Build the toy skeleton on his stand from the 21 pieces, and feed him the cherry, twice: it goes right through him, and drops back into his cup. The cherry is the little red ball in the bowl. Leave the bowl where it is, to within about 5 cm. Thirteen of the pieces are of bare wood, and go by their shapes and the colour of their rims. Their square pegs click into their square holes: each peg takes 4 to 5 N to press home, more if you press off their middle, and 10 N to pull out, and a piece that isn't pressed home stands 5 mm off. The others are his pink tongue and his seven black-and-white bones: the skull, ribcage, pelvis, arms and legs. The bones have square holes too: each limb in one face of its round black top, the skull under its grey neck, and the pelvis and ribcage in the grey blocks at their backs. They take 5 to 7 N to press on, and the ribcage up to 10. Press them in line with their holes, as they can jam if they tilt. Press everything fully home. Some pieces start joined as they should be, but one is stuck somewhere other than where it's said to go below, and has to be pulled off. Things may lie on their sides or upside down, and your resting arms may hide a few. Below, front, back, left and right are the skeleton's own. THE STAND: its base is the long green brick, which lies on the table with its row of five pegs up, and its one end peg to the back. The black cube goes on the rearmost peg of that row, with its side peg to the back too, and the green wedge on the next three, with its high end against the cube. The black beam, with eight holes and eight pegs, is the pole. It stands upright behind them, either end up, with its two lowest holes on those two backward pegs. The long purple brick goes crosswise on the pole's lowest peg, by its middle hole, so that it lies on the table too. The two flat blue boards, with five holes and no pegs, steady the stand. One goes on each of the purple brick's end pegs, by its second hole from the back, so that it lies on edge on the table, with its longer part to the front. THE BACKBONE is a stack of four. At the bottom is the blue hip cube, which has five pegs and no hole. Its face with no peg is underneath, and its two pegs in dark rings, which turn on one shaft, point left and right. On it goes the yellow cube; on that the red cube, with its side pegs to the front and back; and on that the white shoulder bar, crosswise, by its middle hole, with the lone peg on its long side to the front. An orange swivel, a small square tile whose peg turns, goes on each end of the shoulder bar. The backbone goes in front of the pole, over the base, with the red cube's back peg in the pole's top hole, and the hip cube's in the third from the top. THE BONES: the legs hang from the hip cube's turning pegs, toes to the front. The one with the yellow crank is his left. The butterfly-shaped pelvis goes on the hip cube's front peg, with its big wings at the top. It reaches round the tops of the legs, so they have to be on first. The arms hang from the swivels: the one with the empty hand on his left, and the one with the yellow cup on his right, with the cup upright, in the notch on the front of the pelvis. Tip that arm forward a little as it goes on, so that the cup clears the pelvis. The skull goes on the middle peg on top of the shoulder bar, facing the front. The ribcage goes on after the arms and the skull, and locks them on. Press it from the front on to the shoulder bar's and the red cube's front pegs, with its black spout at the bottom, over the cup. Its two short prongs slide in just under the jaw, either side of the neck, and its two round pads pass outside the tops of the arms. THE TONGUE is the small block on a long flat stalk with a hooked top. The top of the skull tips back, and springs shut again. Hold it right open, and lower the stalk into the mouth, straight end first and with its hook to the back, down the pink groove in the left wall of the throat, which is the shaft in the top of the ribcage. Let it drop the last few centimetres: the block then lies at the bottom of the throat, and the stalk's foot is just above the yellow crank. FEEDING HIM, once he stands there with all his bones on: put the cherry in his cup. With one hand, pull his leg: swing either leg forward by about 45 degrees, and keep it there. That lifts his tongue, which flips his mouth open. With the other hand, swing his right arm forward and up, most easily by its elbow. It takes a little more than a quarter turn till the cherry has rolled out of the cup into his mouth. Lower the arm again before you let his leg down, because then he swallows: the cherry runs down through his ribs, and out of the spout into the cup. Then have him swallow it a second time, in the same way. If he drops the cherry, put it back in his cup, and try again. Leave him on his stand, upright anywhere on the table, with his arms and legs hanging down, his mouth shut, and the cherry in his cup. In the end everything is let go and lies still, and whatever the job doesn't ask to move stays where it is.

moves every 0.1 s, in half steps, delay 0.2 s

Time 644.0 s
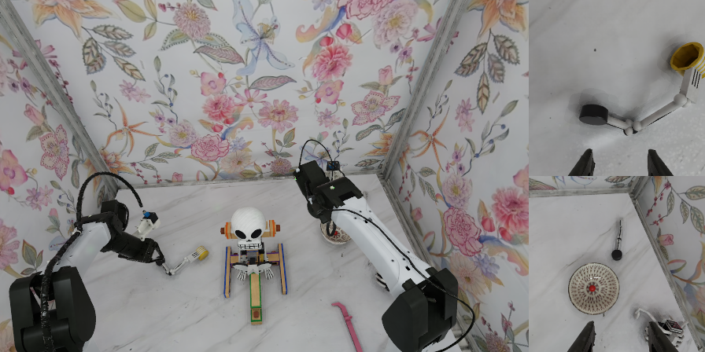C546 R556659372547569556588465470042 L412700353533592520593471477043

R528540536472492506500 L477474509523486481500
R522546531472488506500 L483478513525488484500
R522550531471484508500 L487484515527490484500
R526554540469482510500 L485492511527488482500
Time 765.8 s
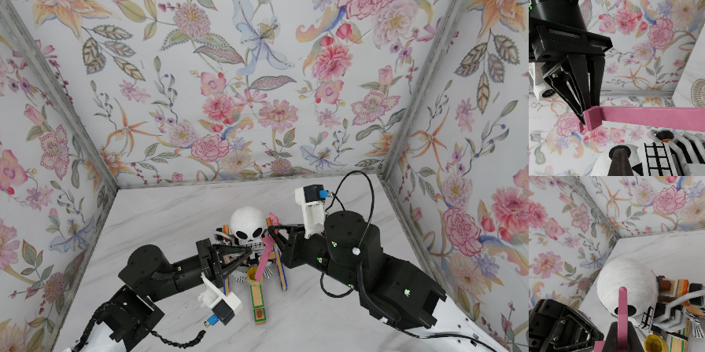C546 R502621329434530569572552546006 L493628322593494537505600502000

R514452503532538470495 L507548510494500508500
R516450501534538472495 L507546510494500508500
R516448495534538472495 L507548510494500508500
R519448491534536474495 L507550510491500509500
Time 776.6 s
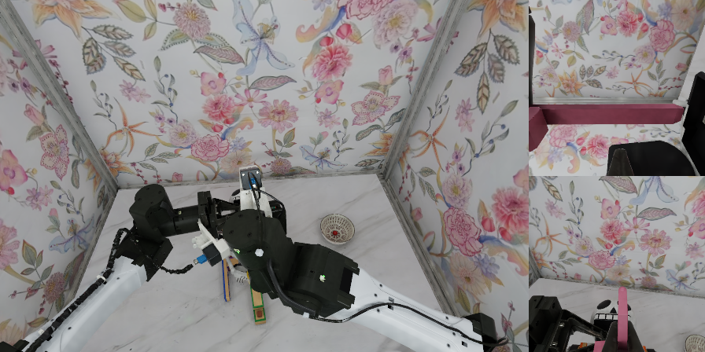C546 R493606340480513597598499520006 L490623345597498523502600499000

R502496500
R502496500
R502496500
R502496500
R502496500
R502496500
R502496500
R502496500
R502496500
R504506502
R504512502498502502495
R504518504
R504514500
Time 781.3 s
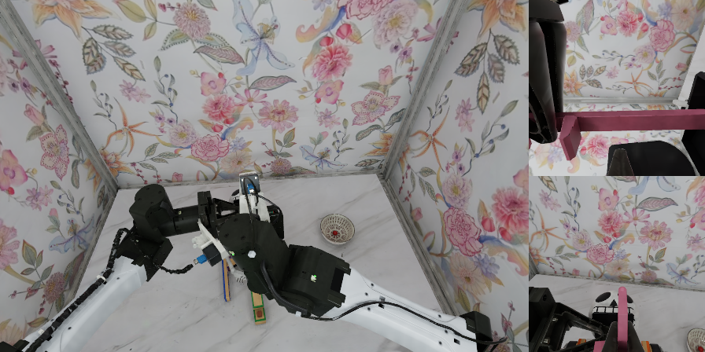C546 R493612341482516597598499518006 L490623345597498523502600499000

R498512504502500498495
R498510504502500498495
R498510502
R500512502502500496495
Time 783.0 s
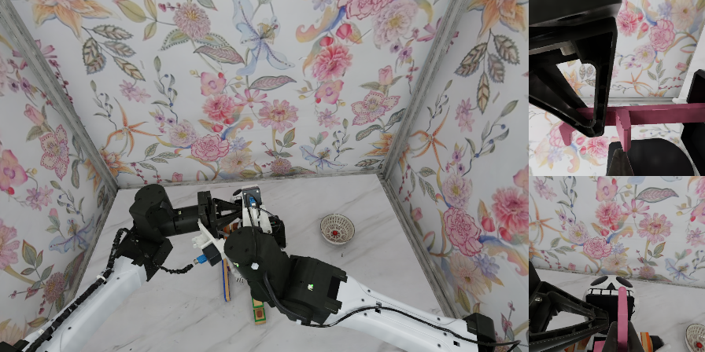C546 R494622341483517597598497518006 L490624345597498523502600498000

R504532502500500502495
R504536502
R502540502500500502495
R502530502
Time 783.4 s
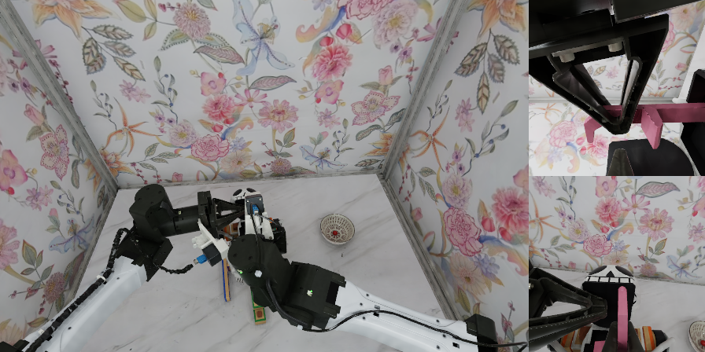C546 R495627341483516597598499518006 L490624345597498523502600498000

R500528502
R500524502
R500524502498500500495
R500520502
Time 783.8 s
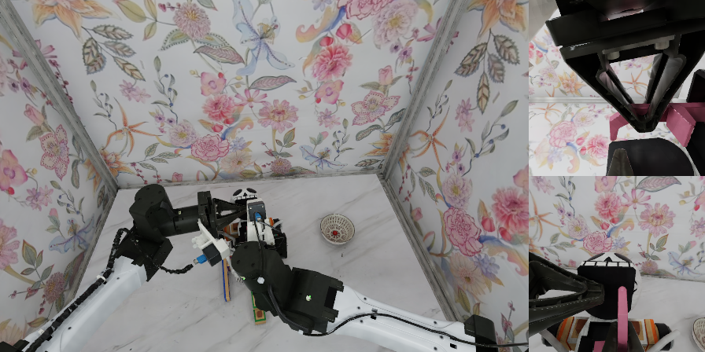C546 R495630341482516597598500518006 L490624345597498523502600498000

R500520502
R500522502
R500526502498500502495
R498524502
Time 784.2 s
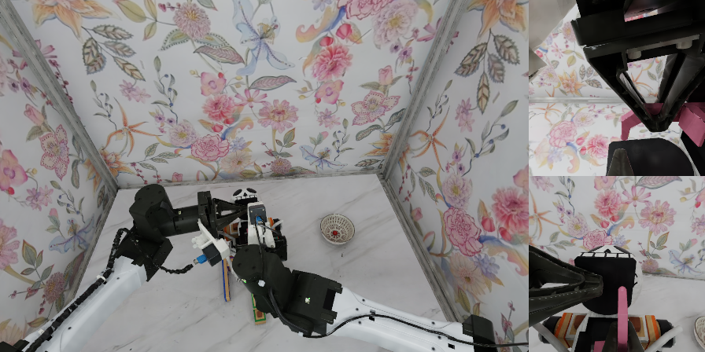C546 R495633341482516597598500518006 L490624345597498523502600498000

R498518502
R498510502
R498508502
R498508502
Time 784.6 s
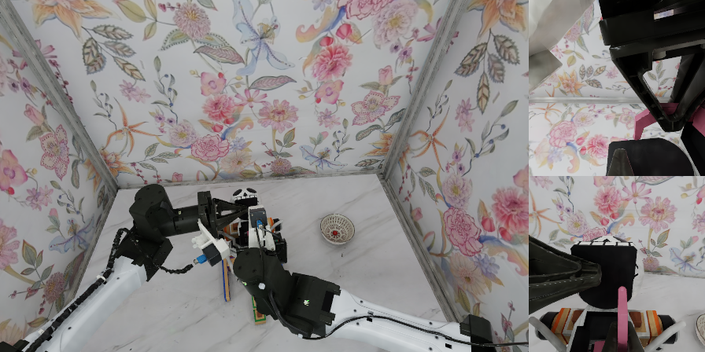C546 R495635341482516597598501518006 L490624345597498523502600498000

R498508502
R498508502
R500508502
R498506502
R498506500
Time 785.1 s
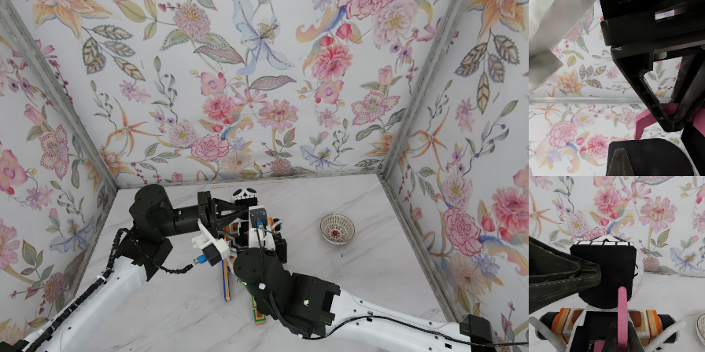C546 R495635341482516597598502517006 L490624345597498523502600498000

R498506500
R498506500
R498506500
R498506500
R498506500
R498504500
R498504500
R498504500
R498502500500500498514
R500500500500500500511
R500500500500500500509
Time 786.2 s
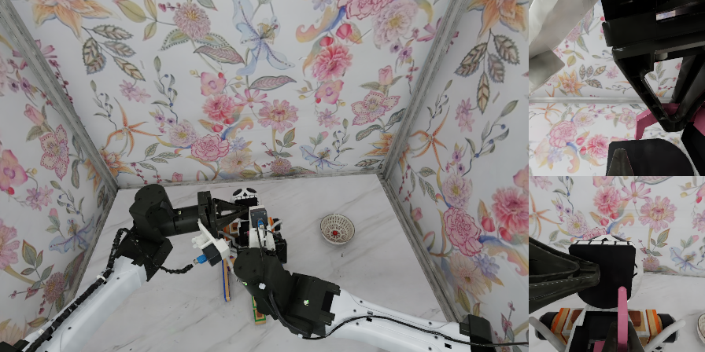C546 R495635341483516597598502517007 L490624345597498523502600498000

hold
R501494480
R504488460
R511484449
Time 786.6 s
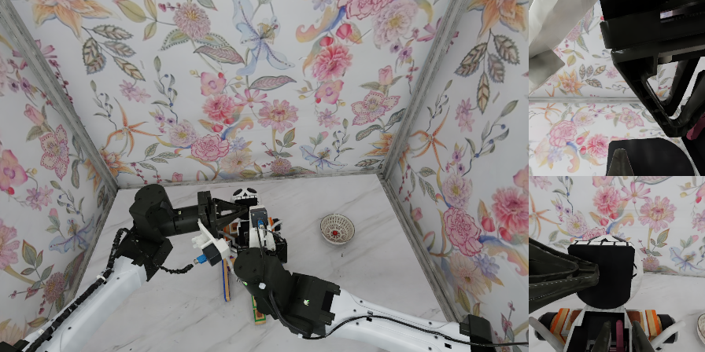C546 R495635341483516597598502517017 L490624346597498523502600498000

R511478445
R515478453
R514482471
R510480475
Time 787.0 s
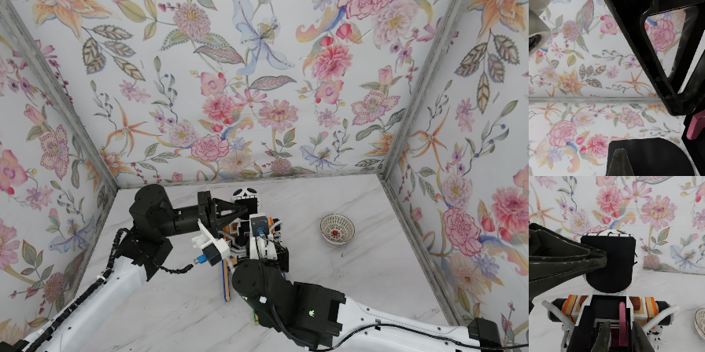C546 R496634334482516597598502518017 L490624346597498523502600498000

R509478477
R508474474
R508468474
R508466474504502506500
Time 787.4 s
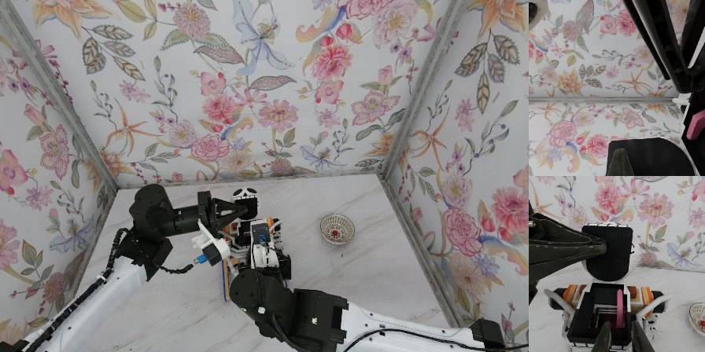C546 R497635331483517597598499518017 L490624346597498523502600498000

R508464474504502506500
R507464478504502506500
R507466486504502506500
R507468490502502506500
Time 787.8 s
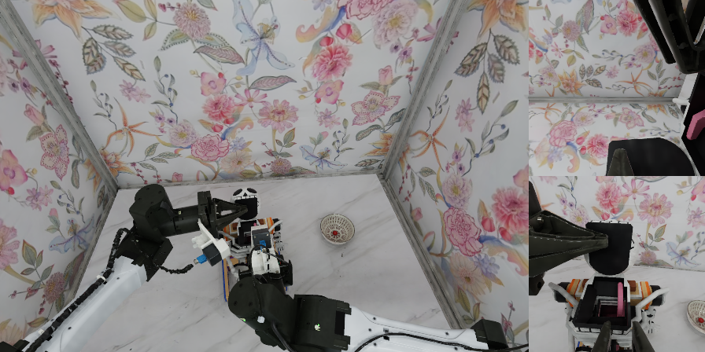C546 R497634328483517597598499518017 L490624346597498523502600498000

R504470492502502506500
R502470492504500506500
R502472492504500506500
R502474492
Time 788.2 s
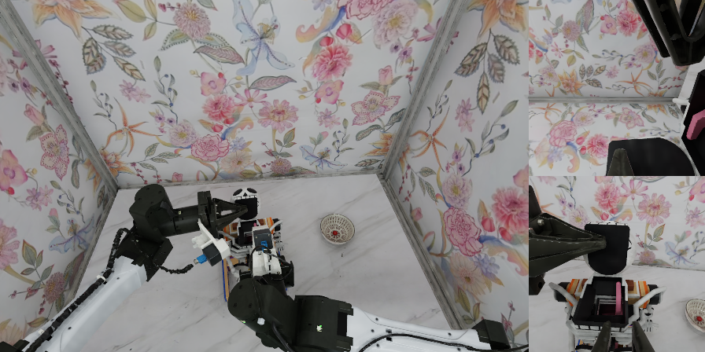C546 R498634328483518597599500517017 L490624346597498523502600498000

R500474492
R500476492
R500476492
R500476492
R500476492
R500476492
R500476494
R502480496
R502486498
R500492500
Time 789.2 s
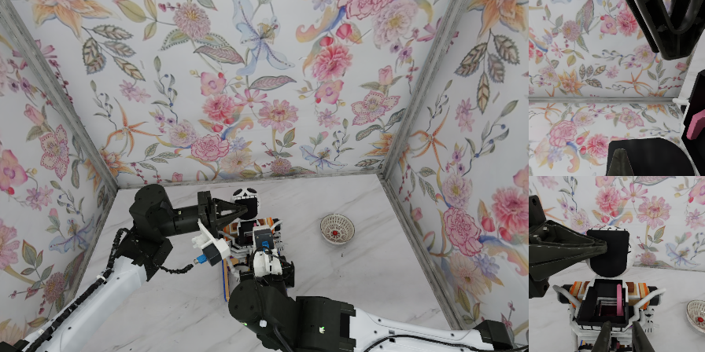C546 R498631327483516597598502517017 L490624346597498523502600498000

R498494500
R498494500
R498494500
R498494500
R498496500
hold
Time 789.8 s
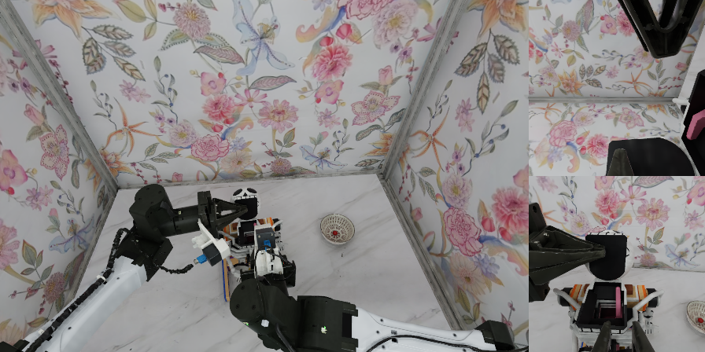C546 R498630327483516597598503517017 L490624346597498523502600498000

hold
hold
R501474488499498486518
R505446478498498474518
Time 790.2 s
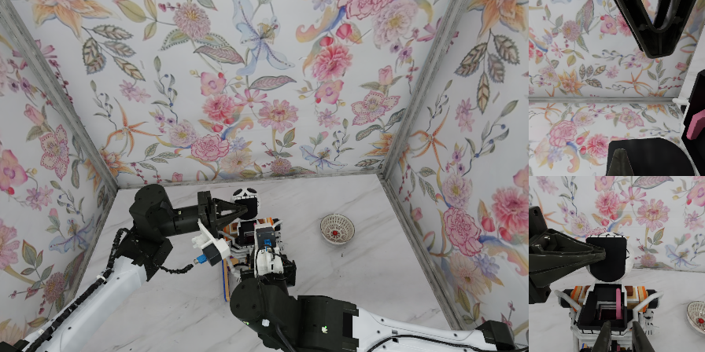C546 R498630327483516597598503517017 L490624346597498523502600498000

R505450480498498474509
R522462495492500461500
R537480510487500449500
R550486533477500444500 L505498482498500500500
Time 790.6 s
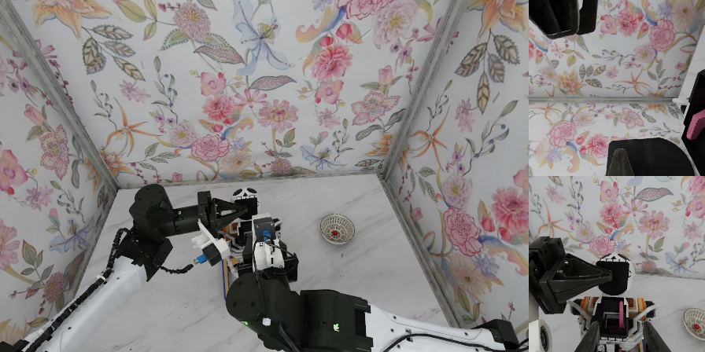C546 R499617324481516597598499519034 L490624346597498523502600498000

R563500550469500444500 L510498465496498502500
R552524541471498452500 L510498463
R544548541463494454500 L509498454496494502500
R539562545459492457500 L509500452498492500500
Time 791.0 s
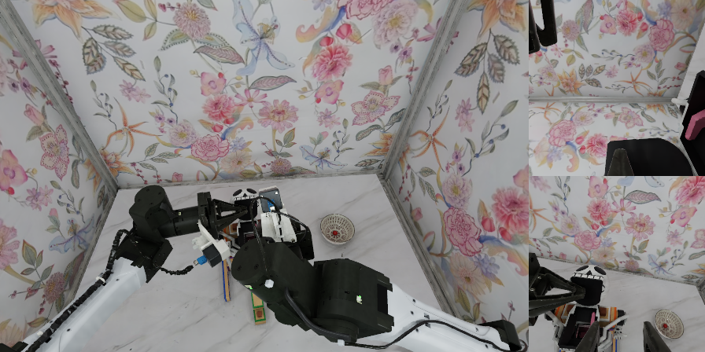C546 R508608331489525596598484515034 L491624343597499524502600497000

R535556546460494465500 L507504458498492500500
R537560546458492471500 L504508462498490500500
R535566546455490475500 L504514466498488500500
R535566550455490479500 L504518466498488500500
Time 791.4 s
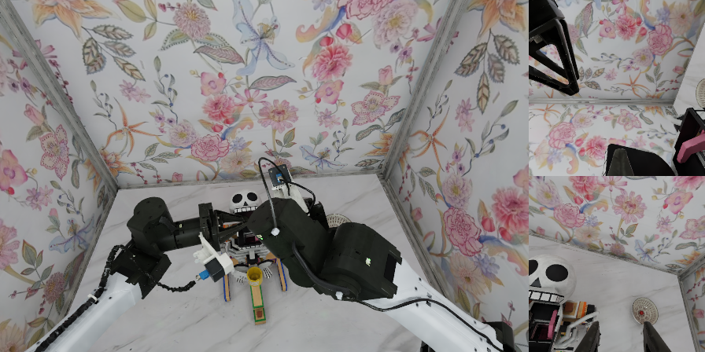C546 R516611338495541591595473518034 L492624337597499526502600497000

R533572552457488483500 L504514466500490500500
R529574550457486487500 L502508468502490500500
R529576552457486489500 L502508466502492498500
R514560537466486492500 L502502472502494498500
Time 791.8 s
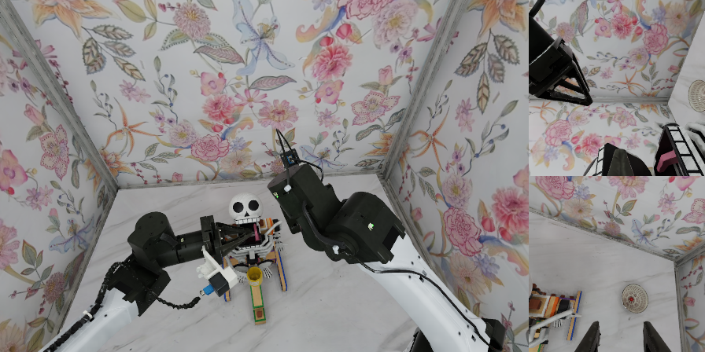C546 R525618348499557582593469522034 L493628332595501530501600495000

R512562535468484496500 L500500466502494498500
R516566537468484498500 L501494458504494498500
R527572550466486498500 L501496446502496498500
R517564541470488498500 L501496458
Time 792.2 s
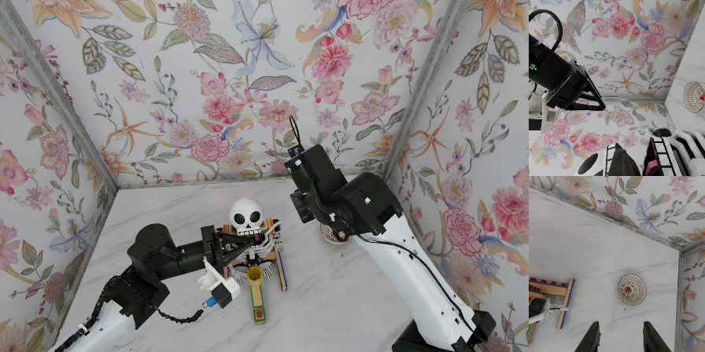C546 R530624355499567574591470529034 L494630327595501532501600495000

R512566539472486500500 L489502457492496496500
R516566539472484502500 L479512453482494493500
R525570546472484504500 L472514438475494490500
R520562539476488502500 L479504451480496493500
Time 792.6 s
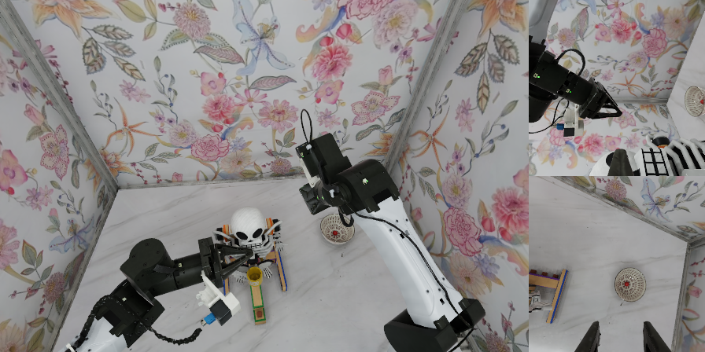C546 R537633363498576565590472535034 L492631318594500533503600493000

R514566537478484505500 L478506473477496491500
R514568537478482505500 L476516493471494490500
R521578543476482506500 L474528496463496490500
R520574539478488505500 L478514495473496490500
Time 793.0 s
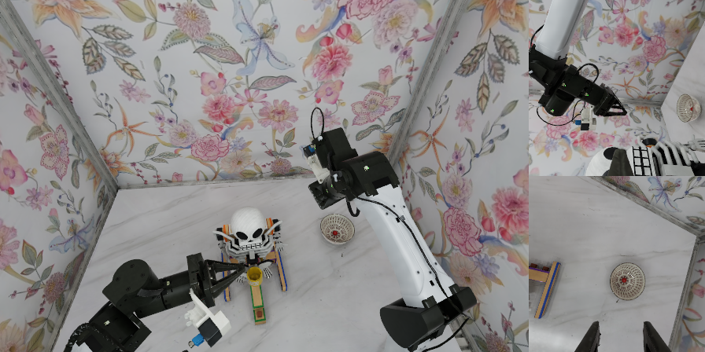C546 R541638368496581559588475540034 L489631313594499534507599485000

R516584535478486505500 L478508497473498488500
R516586531478482505500 L478510499471500488500
R522594535476482506500 L474514504467498486500
R518580531480486507500 L482508499475502488500
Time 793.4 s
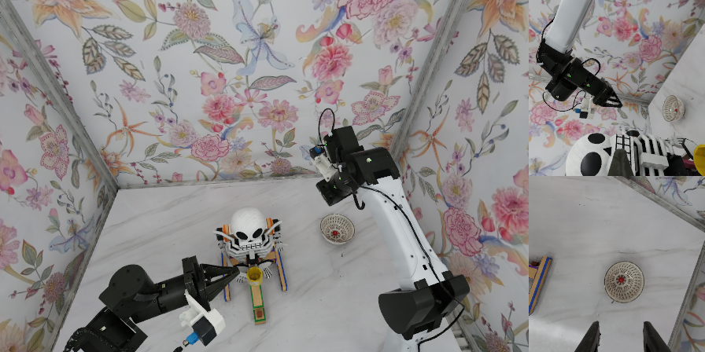C546 R546647373495586552586478545034 L485634315592500538512595471000

R516588527478484507500 L482504497475502486500
R515592521478482507500 L482502499475504484500
R521602523476480506500 L476504502473502482500
R517588517480486507500 L484498499481504485500
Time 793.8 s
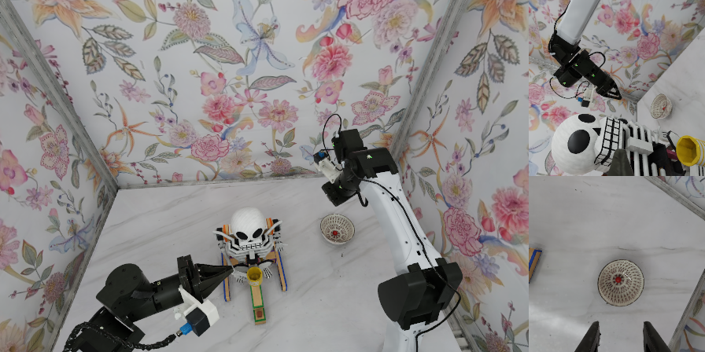C546 R552657379492590544583481552034 L481638317591502541518588456000

R515592513480484507500 L484496499481504485500
R511596509480482507500 L484494501479504485500
R515608509475480508500 L478500507473502482500
R516594505478484507500 L486500501479504487500
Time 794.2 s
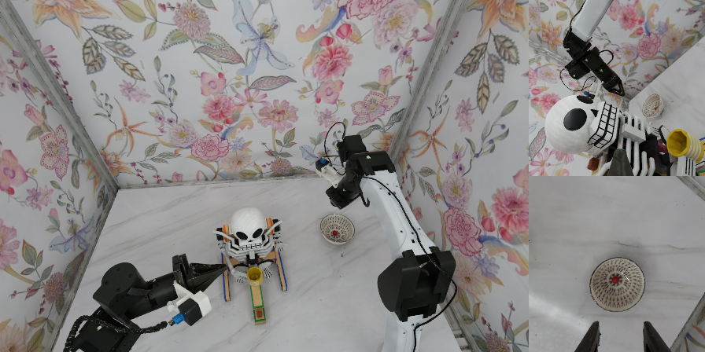C546 R556668382491592537580484558034 L477639319590502543524580446000

R514598499478484507500 L486504503479504487500
R511598491477482509500 L484504505477506485500
R513610489475480508500 L477506513473504482500
R511596491477484509500 L486502505481504487500
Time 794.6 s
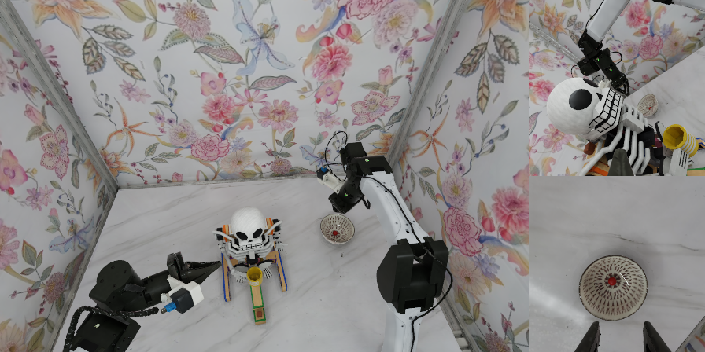C546 R559677383490594531576487564034 L475641322590502544529572437000

R507592486477484509500 L482502507475506484500
R503586480479484509500 L473506512469504480500
R501580476479486509500 L462514526459504477500
R502576474479490509500 L460518528455504475500
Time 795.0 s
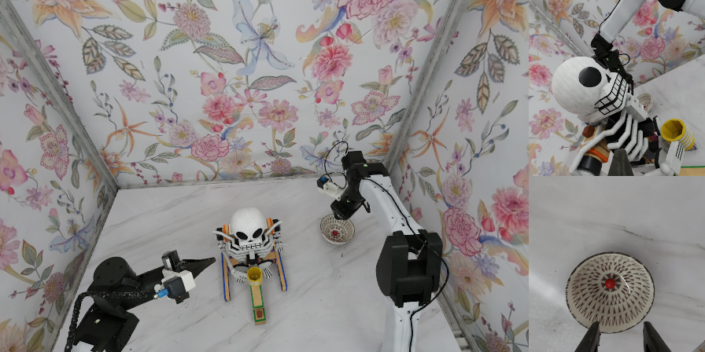C546 R561688384489596524570491570034 L469643326589502546536557426000

R501566476479492509500 L462514526455506475500
R499562476481492509500 L462516524456508473500
R499552476481494509500 L464520528456510473500
R498546474483496509500 L464524532456510473500
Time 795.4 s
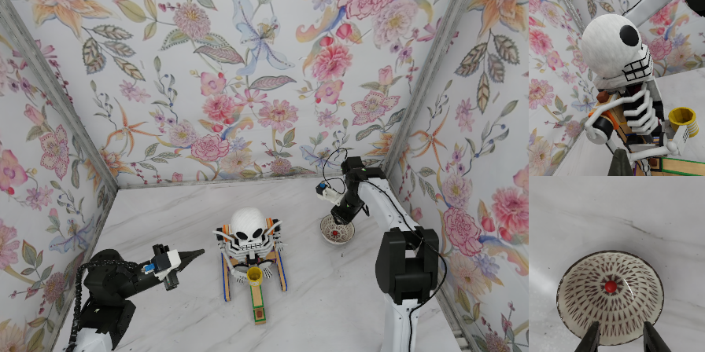C546 R562693384488597521568492573034 L462647333588503547544535417000

R498540474483498511500 L478530539459514477500
R498538474483500511500 L490528537469514480500
R498536474483500511500 L500520534477514485500
R496536474483500509500 L501494522493512490500
